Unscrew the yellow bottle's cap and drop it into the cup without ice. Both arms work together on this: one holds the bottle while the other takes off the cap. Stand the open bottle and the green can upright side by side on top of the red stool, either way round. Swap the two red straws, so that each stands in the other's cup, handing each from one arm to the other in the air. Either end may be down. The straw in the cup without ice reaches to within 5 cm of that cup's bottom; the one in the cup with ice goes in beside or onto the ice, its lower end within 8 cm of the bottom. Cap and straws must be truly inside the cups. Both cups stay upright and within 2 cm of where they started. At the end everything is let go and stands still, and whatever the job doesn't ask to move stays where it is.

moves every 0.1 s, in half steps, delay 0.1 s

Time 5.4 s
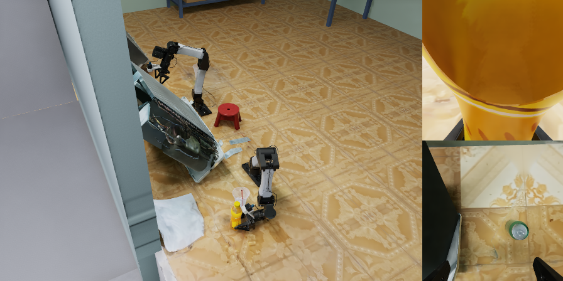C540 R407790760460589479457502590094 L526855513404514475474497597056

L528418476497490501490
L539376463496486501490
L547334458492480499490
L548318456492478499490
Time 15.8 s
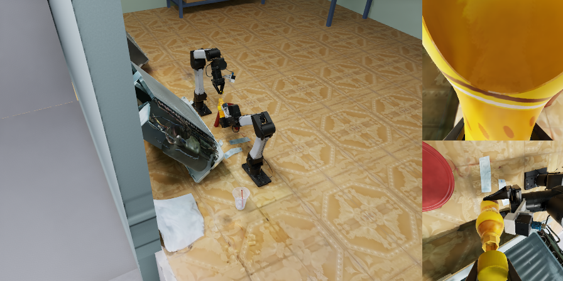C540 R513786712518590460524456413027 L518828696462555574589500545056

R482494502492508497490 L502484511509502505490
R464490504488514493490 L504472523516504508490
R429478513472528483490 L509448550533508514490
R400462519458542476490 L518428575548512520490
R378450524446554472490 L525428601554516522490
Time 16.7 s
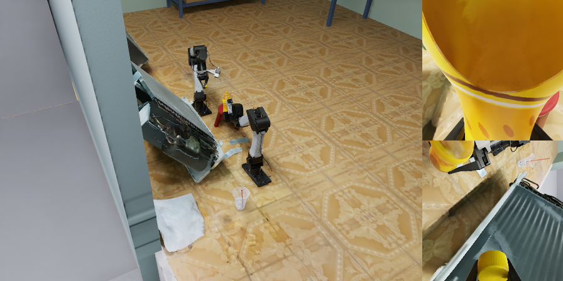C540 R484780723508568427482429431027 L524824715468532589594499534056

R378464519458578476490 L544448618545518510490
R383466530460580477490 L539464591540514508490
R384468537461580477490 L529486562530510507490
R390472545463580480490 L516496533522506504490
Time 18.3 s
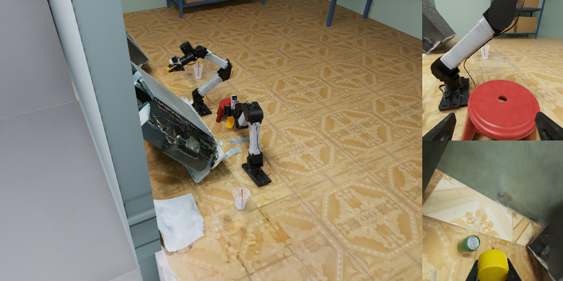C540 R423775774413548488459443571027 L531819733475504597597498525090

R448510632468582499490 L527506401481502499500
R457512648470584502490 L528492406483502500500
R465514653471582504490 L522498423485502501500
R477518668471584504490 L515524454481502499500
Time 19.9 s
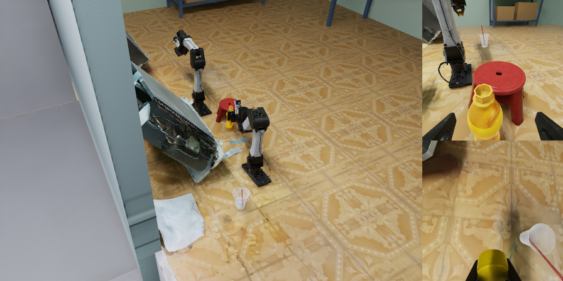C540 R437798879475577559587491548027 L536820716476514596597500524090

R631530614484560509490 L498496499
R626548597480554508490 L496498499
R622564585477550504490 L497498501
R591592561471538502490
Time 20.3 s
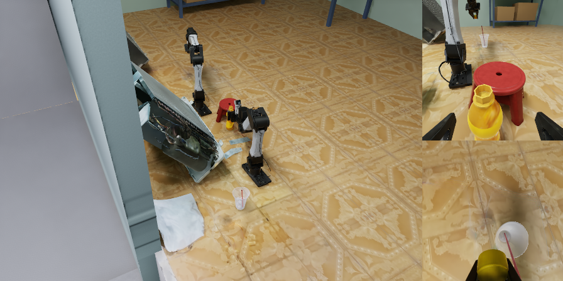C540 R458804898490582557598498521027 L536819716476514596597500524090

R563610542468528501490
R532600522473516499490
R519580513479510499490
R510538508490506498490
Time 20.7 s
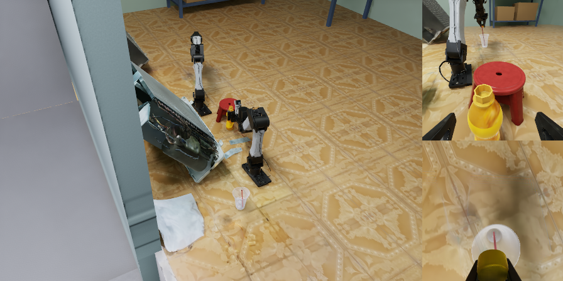C540 R468821905496590542600501508027 L536819716476514596597500524090

R510512508499506497490
R510498508503506499490
R510498508503506499490
R510498508503506499490
R510498508503506499490
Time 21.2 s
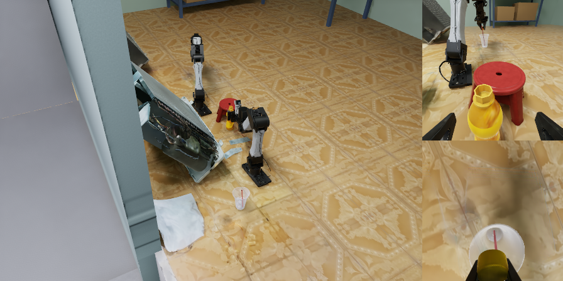C540 R468824904496592539600501508027 L536819716476514596597500524090

R508498507503506499490
R508498507
R506500506
R504500506
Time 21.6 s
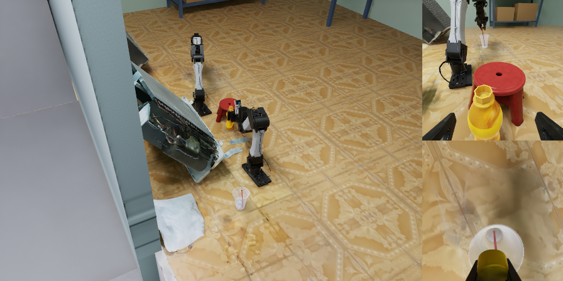C540 R468824905496592540600501506027 L536819716476514596597500524090

R502502505
hold
hold
hold
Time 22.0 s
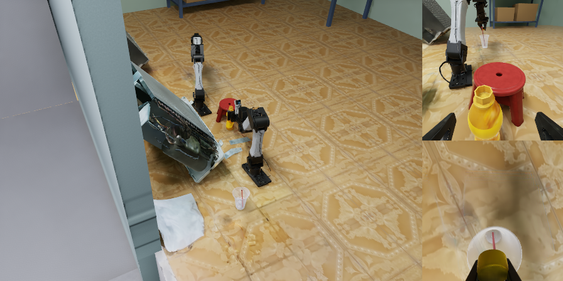C540 R469824906497591540600501505027 L536819716476514596597500524090

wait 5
R499508497 L496514501
R499518497 L493530502
R499528496 L485560505500498500500
R501534492 L483580505
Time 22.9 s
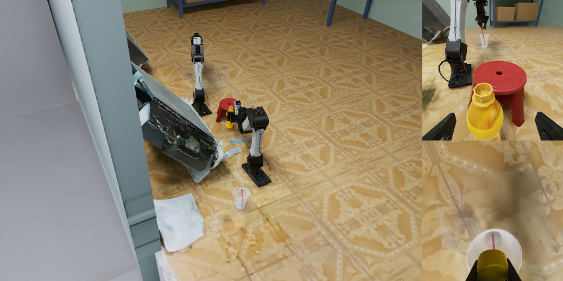C540 R469825906497591541600501505027 L536822717476514596597500524090

R501522492500498500516 L482586508502498501505
R499508496502498501516 L479576510504496501505
R499498496503498499514 L482548519508498503500
R500494494 L481528529509498503500
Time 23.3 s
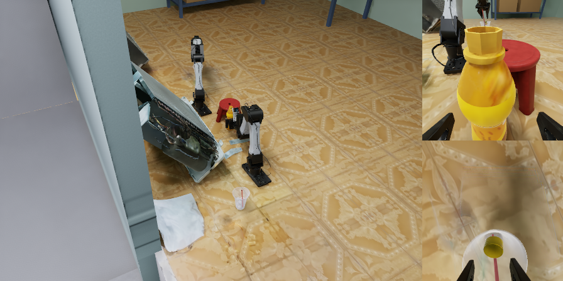C540 R469829906497592540600501505041 L534839719475519595597500525094

R501474492503498499500 L481508534511498504500
R501454492506498500500 L482506532509498503500
R501402492513500500500 L488506517506500502460
R500352494521500501500 L490504505504500501460
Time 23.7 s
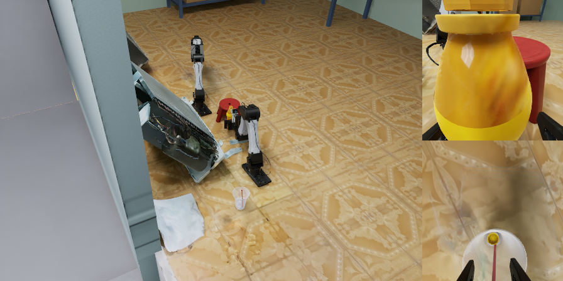C540 R469828906497591541600501505041 L532843725475515596597500526085

R478314484529494502500 L492500497502500501460
R456304463532488501500 L497502497500500500460
R412346425525476503500 L501504496500502500460
R372390400520466503500 L501504496500502500460
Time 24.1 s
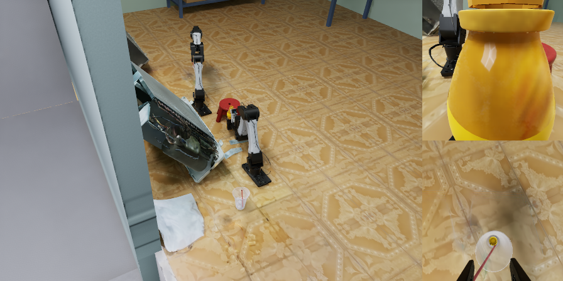C540 R467803907496584555600501507041 L531843725473514595596500527049

R351436378516458504500 L499504496500502500460
R352462374514456503500 L501504496
R365466374517456506500 L501504496
R373460375523456508500 L501504496
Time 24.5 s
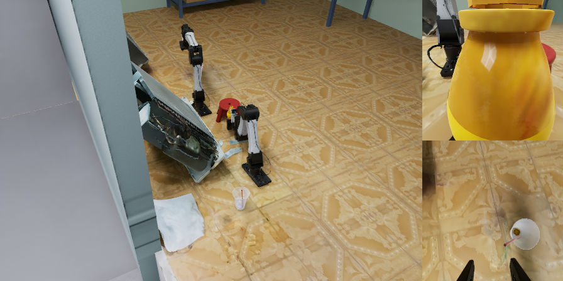C540 R443793888482580558596500529041 L531843725474513596596500527049

R385458365524456511500 L500486494
R394454359525454513500 L501470492
R410452350524454515500 L505434485
R420454345522452516500 L507400481
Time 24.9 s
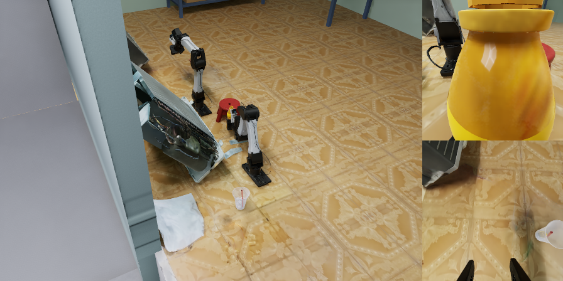C540 R424789864464574557585501553041 L531843725474515595597499526049

R436458336519450518500 L509364482
R448460332519448518500 L510338484511500504490
R463466327517444519500 L513334481511502504490
R473466324515442518500 L514344480509502503490
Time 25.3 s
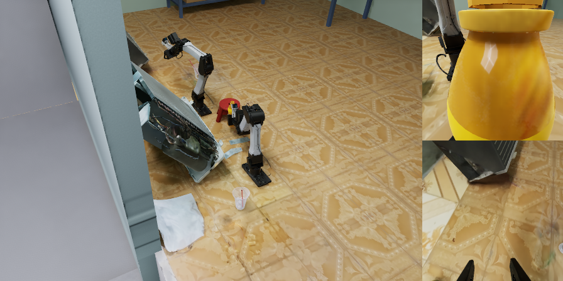C540 R413783836443565550566501575041 L532829720474518595596499526049

R488470321510440519500 L516348480508502503490
R497472320508436518500 L517344483509502503490
R518482321505432515500 L514356486511502504490
R531486322504428512500 L512370490511502504490
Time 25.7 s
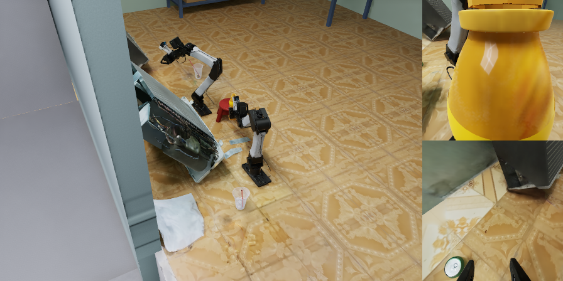C540 R410777806421554530536501593041 L533812716474519595596499526049

R547492325503424510500 L510402495511502504490
R559494328501420509500 L511424498511502504490
R571500341501418504506 L511430500515502505490
R579504352499418502506 L509422503519502507490
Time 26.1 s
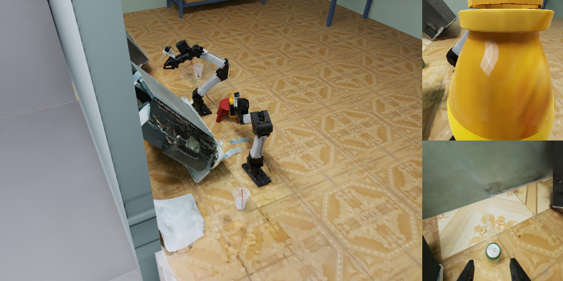C540 R417772775411546491490501600043 L534809715475524594596499526049

R587504368500420500505 L509414505523502506490
R595504375500418500500 L509410505525502507490
R603502386502418501500 L507412505523502506490
R608500397502420501500 L505428504519500505490
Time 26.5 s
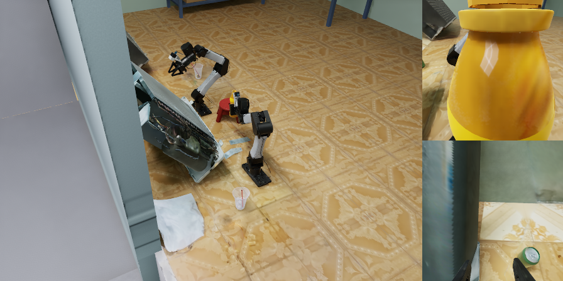C540 R431773751426545450444501583048 L534806715475522594597499526049

R619500412503420499505 L501458503513500505490
R626500422503422499505 L499490502
R639502440503424497505 L497508501
R646506449508424496500 L496512501
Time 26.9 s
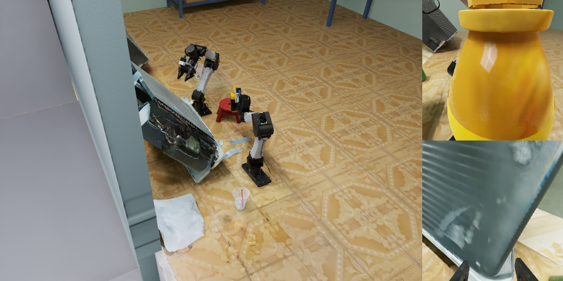C540 R453773734460547421411500545053 L535797715475513596597500525049

R653514473512426496500 L496512501
R653520490518432498500 L497512501
R655532518523436500500 L498514499
R650536538527442501500 L498514499
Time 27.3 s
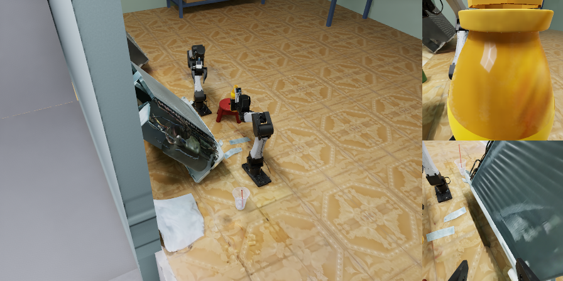C540 R483776729505554416400500494055 L535796715475512596597500525049

R635546562531454507500 L498516499
R623554577535462510500 L498516499
R606566594535476515500 L498514499
R590574603536488517500 L498510499
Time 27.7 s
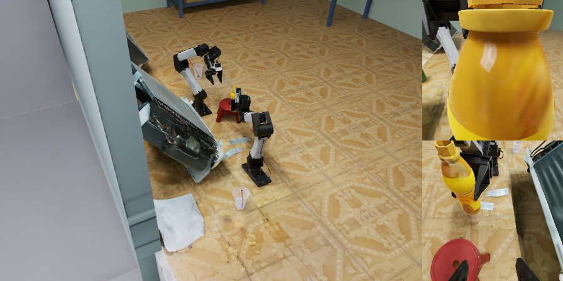C540 R511783740533569435411500455055 L535797716475513596597500525049

R568586612534508517500 L498504499
R554592615531522515500
R532606612528548512500
R519620607526568510500
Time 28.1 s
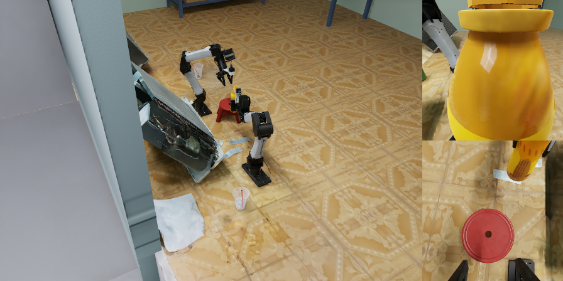C540 R529798760528584453415499447055 L535798716475514596597500525049

R502622588519584505500
R493616576516592502500
R486588557513582498500
R485564541510566495500
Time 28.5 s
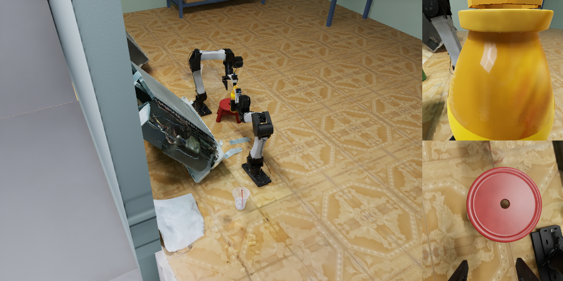C540 R533818776508589456403497477055 L535798716475514596597500525049

R481532523506544496500
R479516510503526499500
R478508503501512504500
R477506500497506508500
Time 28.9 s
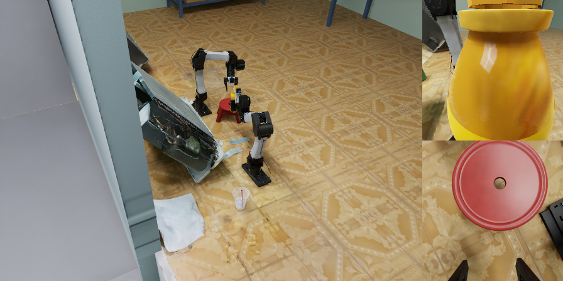C540 R534823780503591459400503499055 L535798716475514596597500525049

R477506498497502509500
R475504497497502509500
R478504496497500509500
R482500496497500509500
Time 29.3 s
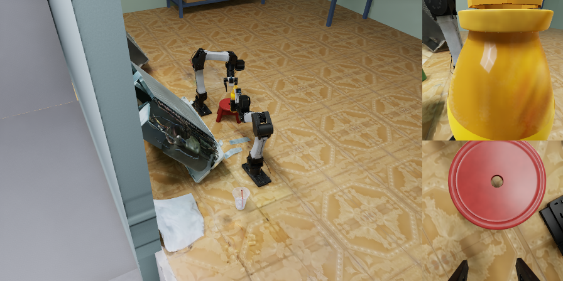C540 R533824780502591459400503501055 L535798716475514596597500525049

R488500498498498506500
R492500497
hold
hold
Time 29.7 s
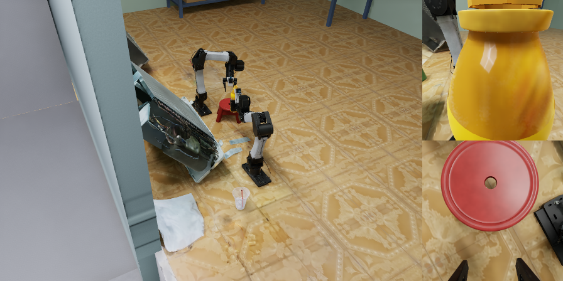C540 R531824780499591458400500501055 L535798716475514596597500525049

hold
hold
R501516498
R501532496
R505554493
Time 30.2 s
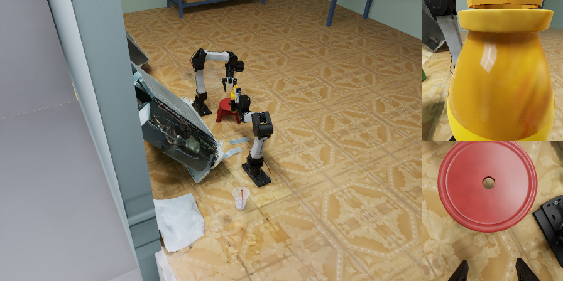C540 R530826779497590457400498501055 L535798716475514596597500525049

R514566492502500494500
R518558485503500491500
R523544477504500489500
R525522471504500489500
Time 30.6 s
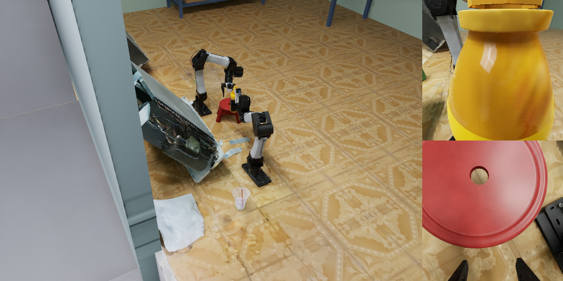C540 R528835778494590457400494501055 L535798716475514596597500525049

R525508467502498488500
R522498463502498488500
R517494459502498490500
R512494455499498491500
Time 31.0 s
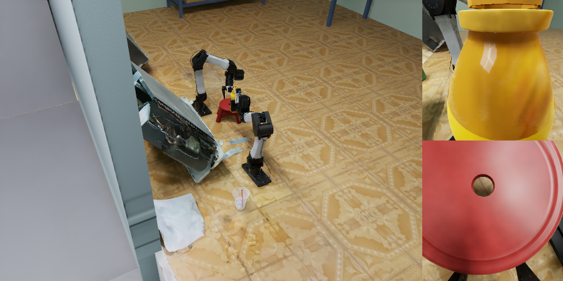C540 R529838773496591459400496502055 L535798716475514596597500525049

R508494454498496493500
R506496453498496495500
R506494453496496494500
R506494453496496494500
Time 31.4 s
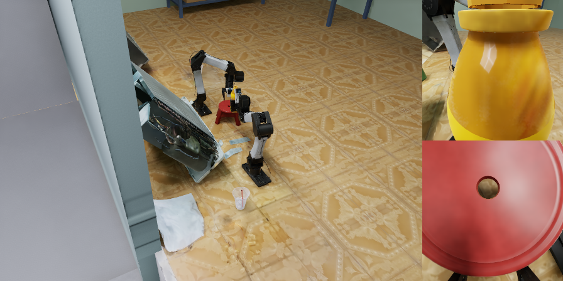C540 R529838767496592460400496502055 L535798716475514596597500525049

R504494453496496494500
R504492453494496494500
R504492455494496494500
R506492466495496492500
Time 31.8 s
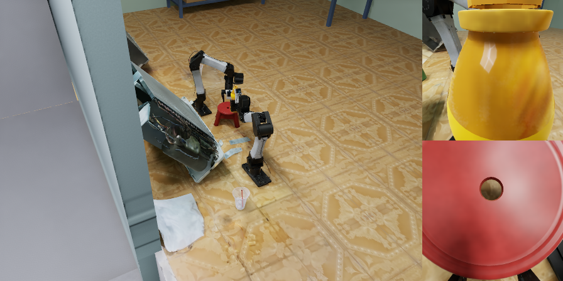C540 R528838761496592461400496502055 L535798716475514596597500525049

R511492476495496492500
R514480497495498492500
R515470512494498494500
R513440517495500492500
